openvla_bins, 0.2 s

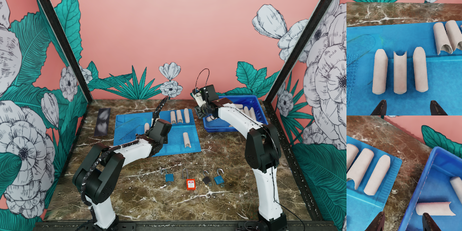R 149 -31 1019, -14 2 99, 89 -44 13, 43. L -80 87 955, -5 -16 99, 100 -4 5, 51. Camera 891, 1 -64 -77

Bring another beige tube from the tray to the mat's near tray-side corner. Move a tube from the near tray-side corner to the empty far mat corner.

141 115 136 133 124 114 116 146 126 130 119 130 123 132
